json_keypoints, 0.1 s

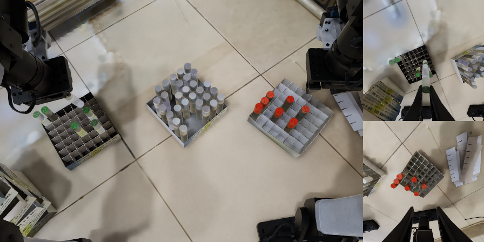R 252 -290 179, 2 -2 -100, -22 -97 1, 44. L 333 221 188, 22 -5 -97, 7 -100 6, 15. Camera 6 0 705, 40 -1 -92, -15 -99 -5
{"right": {"points": [249.6, -287.5, 299.4, 259.6, -258.4, 179.0, 245.1, -321.2, 179.9]}, "left": {"points": [306.1, 227.1, 304.9, 333.9, 204.0, 189.1, 331.4, 238.9, 186.9]}}

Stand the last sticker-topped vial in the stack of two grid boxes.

{"right": {"points": [249.5, -287.5, 299.3, 259.6, -258.0, 178.9, 245.0, -321.6, 179.8]}, "left": {"points": [292.2, 257.1, 307.0, 327.6, 233.7, 193.7, 326.0, 263.8, 191.1]}}
